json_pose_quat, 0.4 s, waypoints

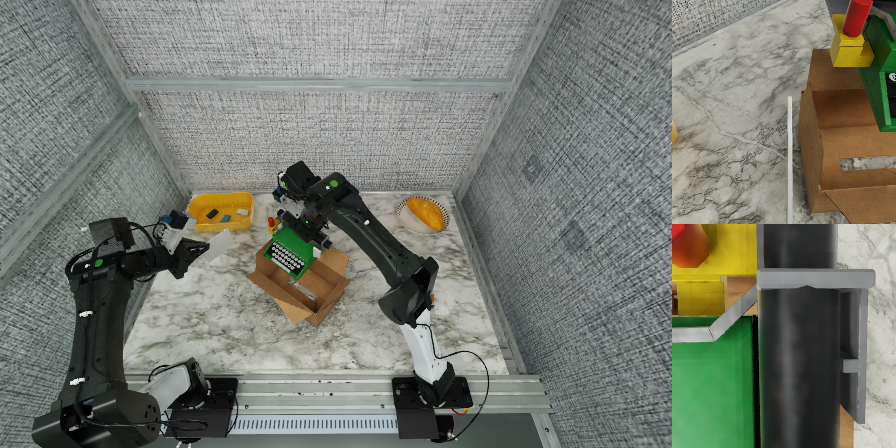R 348 27 269, 35 27 -90, 80 -59 13, 25. L 278 273 288, 65 -57 -50, -66 -75 0, 2. Camera -125 -52 873, 63 -1 -78, 0 -100 0
{"right": {"position": [0.348, 0.027, 0.269], "rotation": [0.043, -0.864, -0.450, -0.223], "gripper": 0.025}, "left": {"position": [0.278, 0.273, 0.288], "rotation": [0.177, 0.809, -0.308, 0.469], "gripper": 0.002}}

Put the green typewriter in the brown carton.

{"right": {"position": [0.346, 0.040, 0.129], "rotation": [0.028, -0.874, -0.444, -0.196], "gripper": 0.012}, "left": {"rotation": [0.178, 0.809, -0.308, 0.468], "gripper": 0.000}}
